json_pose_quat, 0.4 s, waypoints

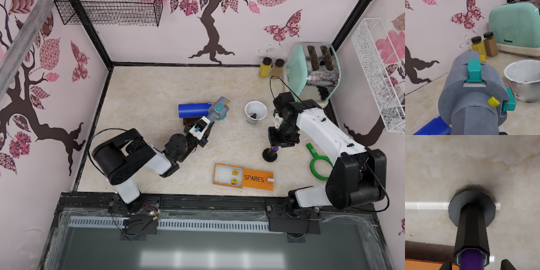R 228 -249 107, 0 0 -100, 2 -100 0, 36. L 303 23 152, 81 -59 -2, -58 -78 -25, 34. Camera -130 20 875, 46 3 -89, 3 -100 -2
{"right": {"position": [0.228, -0.249, 0.107], "rotation": [0.001, -1.000, -0.009, 0.001], "gripper": 0.036}, "left": {"position": [0.303, 0.023, 0.152], "rotation": [0.133, 0.644, -0.305, 0.689], "gripper": 0.034}}

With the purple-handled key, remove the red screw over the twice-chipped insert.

{"right": {"position": [0.228, -0.248, 0.106], "rotation": [0.000, -1.000, -0.010, 0.004], "gripper": 0.031}, "left": {"position": [0.303, 0.024, 0.152], "rotation": [0.137, 0.646, -0.304, 0.686], "gripper": 0.000}}
